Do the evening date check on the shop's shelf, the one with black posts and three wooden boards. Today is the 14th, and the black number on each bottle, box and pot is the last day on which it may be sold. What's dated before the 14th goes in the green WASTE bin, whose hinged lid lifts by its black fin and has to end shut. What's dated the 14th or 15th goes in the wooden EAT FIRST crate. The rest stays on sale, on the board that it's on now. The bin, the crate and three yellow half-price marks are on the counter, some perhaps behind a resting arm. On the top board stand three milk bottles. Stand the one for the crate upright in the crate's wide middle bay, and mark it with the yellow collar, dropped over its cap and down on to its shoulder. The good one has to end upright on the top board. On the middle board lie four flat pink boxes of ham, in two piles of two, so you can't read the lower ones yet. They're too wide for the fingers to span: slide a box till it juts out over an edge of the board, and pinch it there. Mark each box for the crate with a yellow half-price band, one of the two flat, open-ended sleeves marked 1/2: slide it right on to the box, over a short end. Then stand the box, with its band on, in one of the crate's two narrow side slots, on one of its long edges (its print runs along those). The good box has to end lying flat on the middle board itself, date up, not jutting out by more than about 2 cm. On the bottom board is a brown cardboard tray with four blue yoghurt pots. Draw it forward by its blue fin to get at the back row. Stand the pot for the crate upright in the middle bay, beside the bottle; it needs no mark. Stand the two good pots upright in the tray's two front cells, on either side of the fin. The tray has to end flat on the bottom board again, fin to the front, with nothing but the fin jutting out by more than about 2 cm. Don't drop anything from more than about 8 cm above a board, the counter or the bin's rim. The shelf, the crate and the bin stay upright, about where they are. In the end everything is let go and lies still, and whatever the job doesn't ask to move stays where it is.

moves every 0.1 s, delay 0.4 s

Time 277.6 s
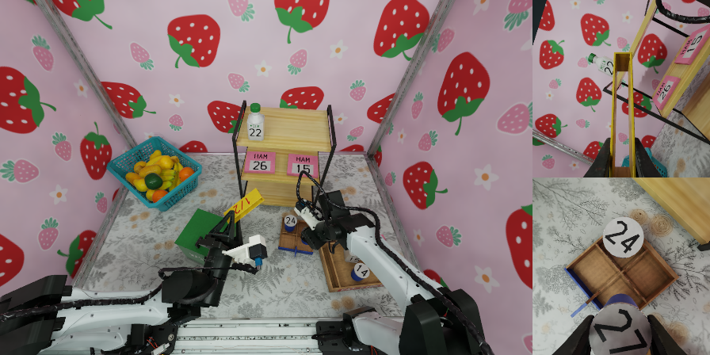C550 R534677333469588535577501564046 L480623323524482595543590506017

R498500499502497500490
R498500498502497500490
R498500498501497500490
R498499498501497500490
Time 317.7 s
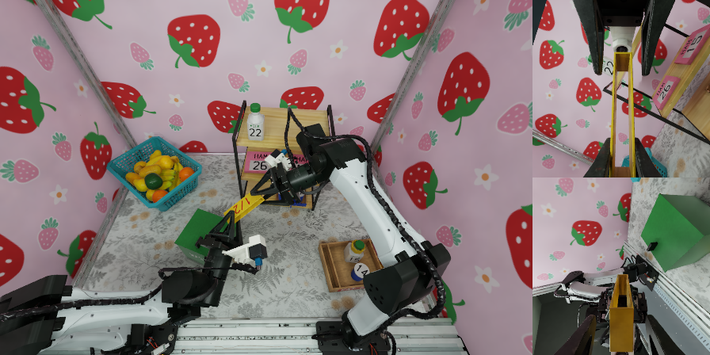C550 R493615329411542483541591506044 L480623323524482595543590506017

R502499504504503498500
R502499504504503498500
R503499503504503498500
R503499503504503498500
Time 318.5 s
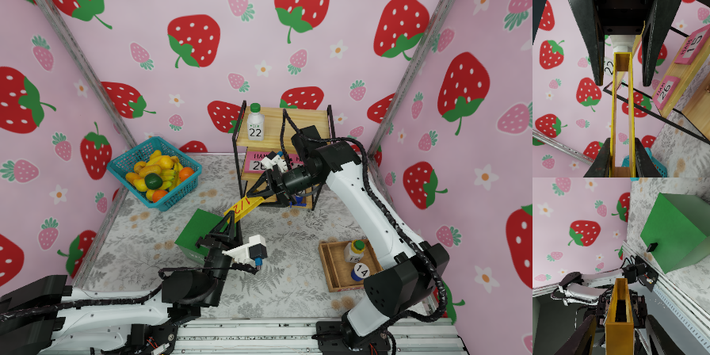C550 R491617328411543484543590507044 L480623323524482595543590506017

hold
hold
R500500500500500500460
R500500500500500500460
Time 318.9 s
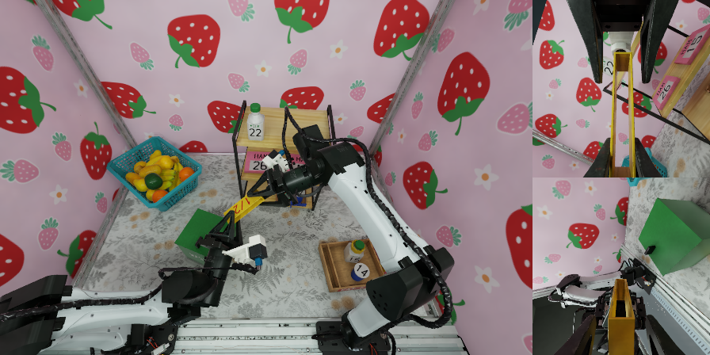C550 R492616329411544486544590508044 L480623323524482595543590506017

R500500500500500500477
R500500500500500500484
R500500500500500500484
R500500500500500500484
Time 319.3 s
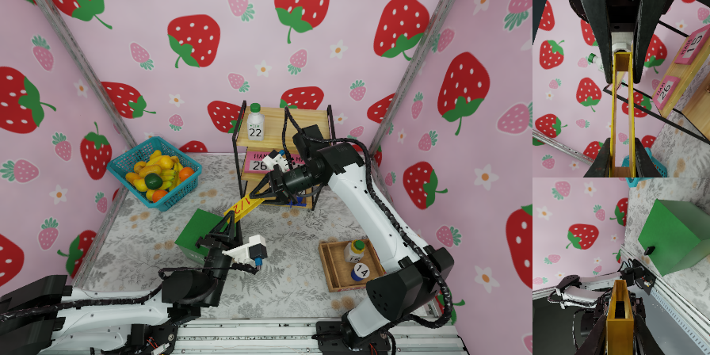C550 R491616329411544486544590508017 L480623323524482595543590506017

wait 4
L500500499500500501522
L500500499500500501522
L500500500500500500518
hold
hold
hold
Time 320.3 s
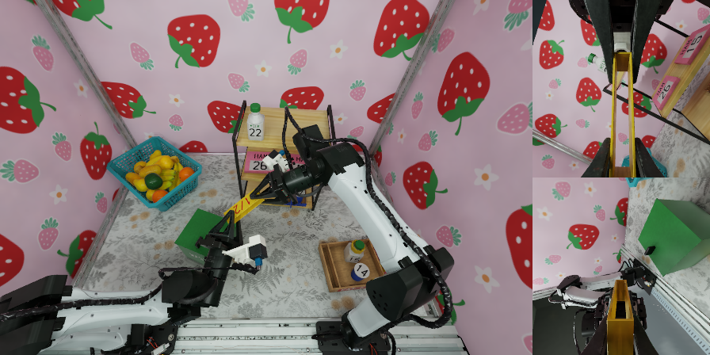C550 R491616329411545487544590507017 L480623323524482595543590506037

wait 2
L494502489500498500500
L488504478500496500500
L499511472499497502500
L509515473498497504500
L509512485498497503500
R510488497503503501490 L503507494498497502500
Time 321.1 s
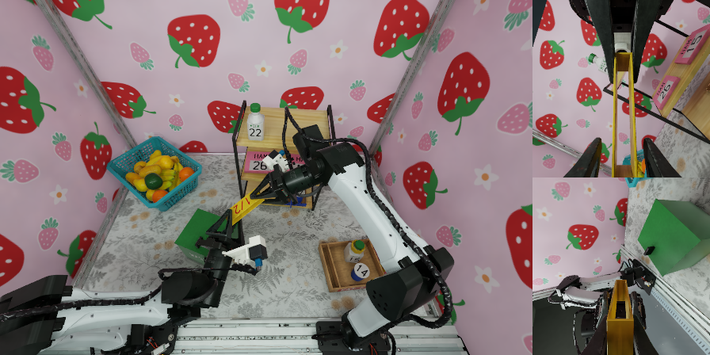C550 R491617329412545487544589507017 L481624320525482595542590506037

R519477495505506502490 L496497500499496498500
R518478494505505502490 L496495501499497497500
R523477492504507502490 L508502508498497501512
R524479491502508502490 L521510516496498505512
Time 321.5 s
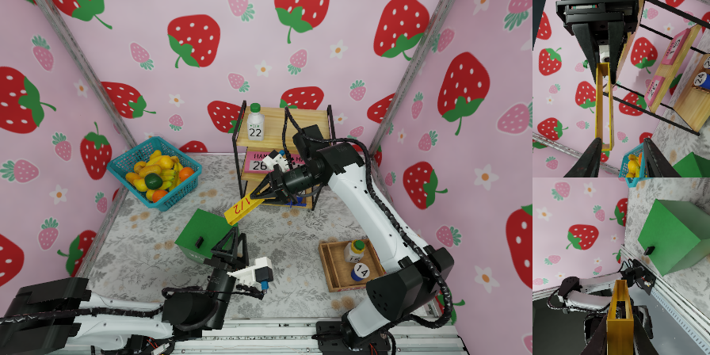C550 R492616329411545487544590508017 L484629313526485595537593505037

R528479491501510502490 L532518522494498509507
R524482491500509502490 L528522520494499510500
R524485487500509502490 L529525521494500510508
R525488485499509502490 L530526524494500510508
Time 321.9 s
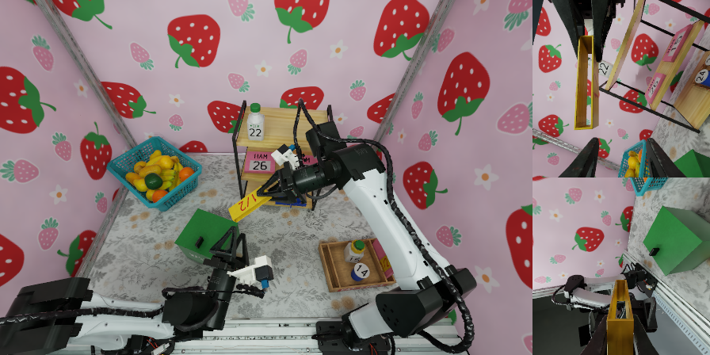C550 R498608326409542496541590513017 L485628314523485596538592505049

R528489483499510502490 L533527529493500509500
R522490486499508502490 L527523523494501508500
R518492484500507502490 L527524521494502508509
R516495483500507502490 L529525522494502509509
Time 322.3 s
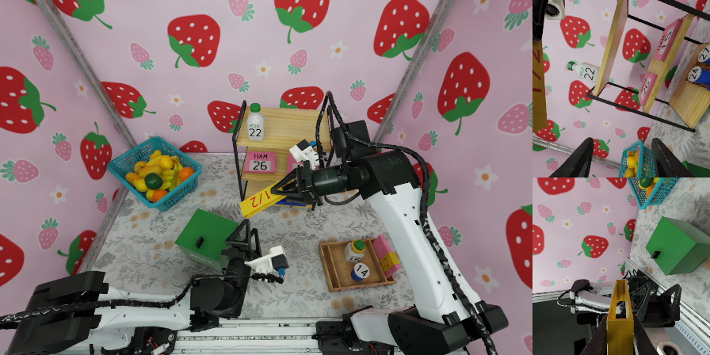C550 R506602322409540507540590515017 L492633321520492598529596501056

R518496482501508502490 L533528526493502511506
R512496487500505502490 L524523519494502509500
R506498495499503502490 L525522517494503508510
R501502502496501501490 L529521517493504508510
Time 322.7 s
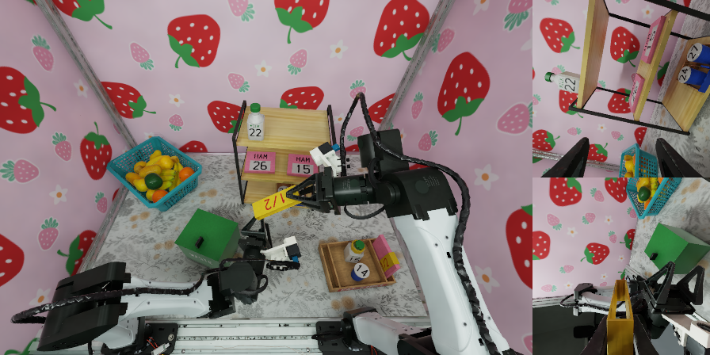C550 R513598317409538517541590516017 L499638328520498598522597497062

R500505506495501501490 L537523522492505509506
R500503506495501501490 L527521517493504507500
R500503506495501501490 L527522518492505507500
R500502505496500501490 L529521520491506506500
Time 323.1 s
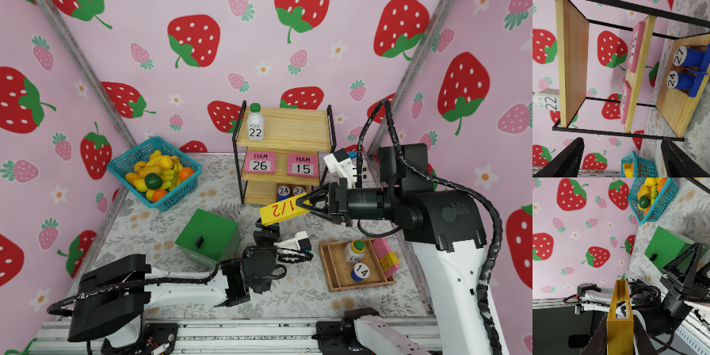C550 R516596312410536523540590518017 L509644335521505598513599492074

R500501503 L536519525490507505500
L526517519492505503500
R500498498 L523516521492505502500
R500498498 L523515526492504501500
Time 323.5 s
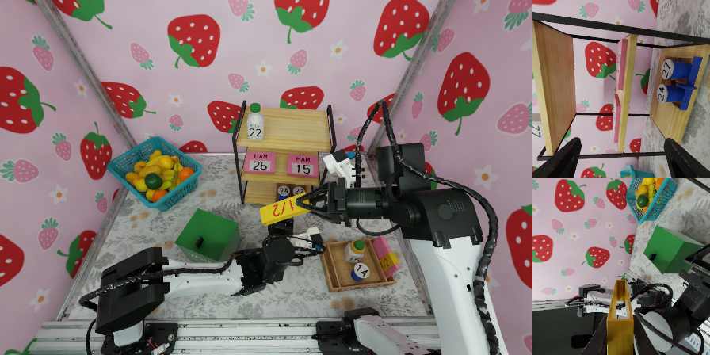C550 R517597313410537523540590515017 L518648341525513596506599485075

R500498499 L525511532492504500500
R500498499 L519510538494503499500
R500498500 L513510540496502500500
R500498500 L508510531
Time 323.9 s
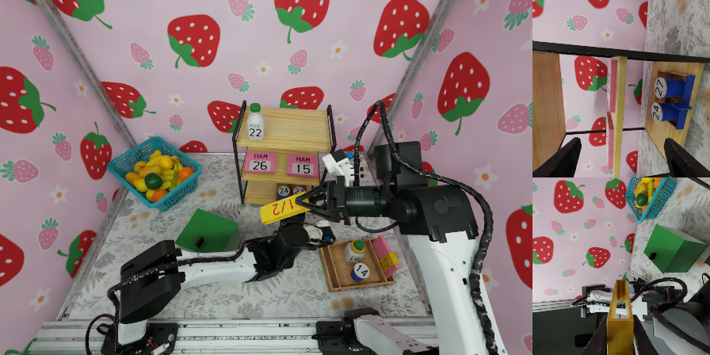C550 R517597314409537522540591513017 L527651348529519594503598479075

R500498500 L506510532498500500500
L505508534
L505505527
L503505529
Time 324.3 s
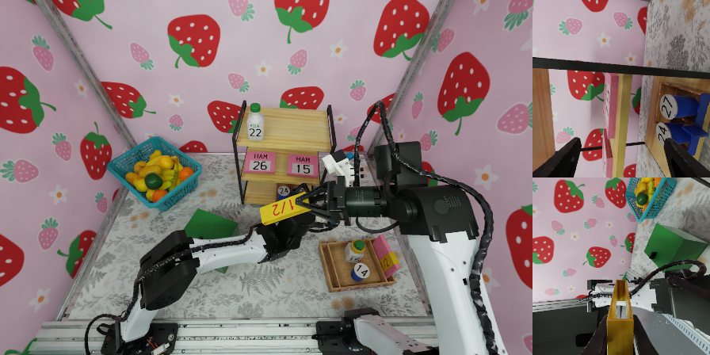C550 R516597313409536521540591514017 L532652360531522593505597476075

L502506526
L505504526500500501500
L503506520
L502507517
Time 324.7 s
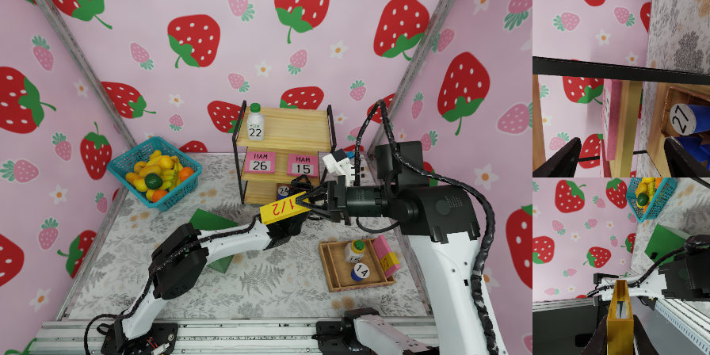C550 R517597313409536522540591514017 L532653369530522593505597475075

L502507515
L502505515
L501505515
L500505514
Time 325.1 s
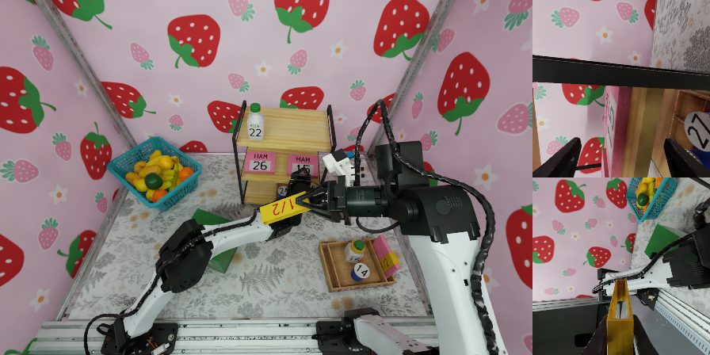C550 R517597313409536522540591514017 L533652376530522593506597476075

L501505513
L501505513499500500500
L501506512
L500506509
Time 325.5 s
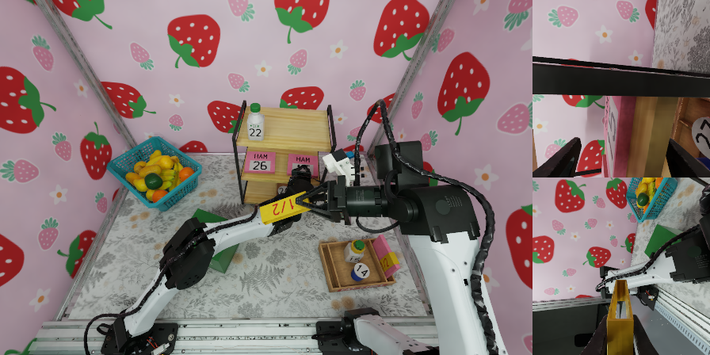C550 R516597313409536522540591514017 L534652379530522593506597476075

L500506506
L500505504
L500505504
L500504504
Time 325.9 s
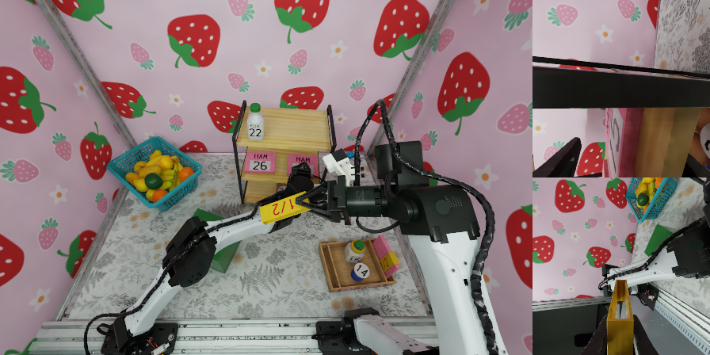C550 R516597313409536522540591514017 L534652381530522593506597476075

L500504504
L499503503
L499501502
hold
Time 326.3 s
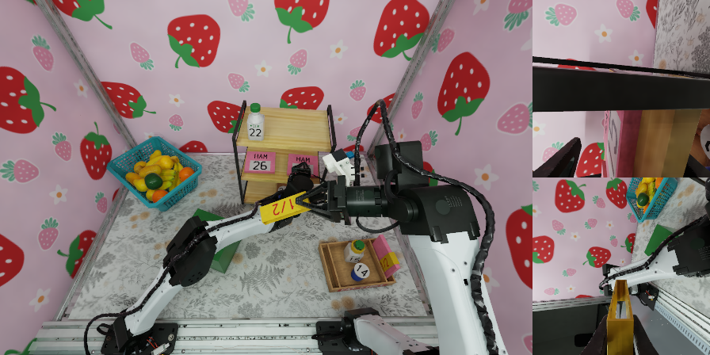C550 R516597313409536522540591514017 L534653382530522593505597475075

hold
hold
L501506500502499498500
L502513500503498497500
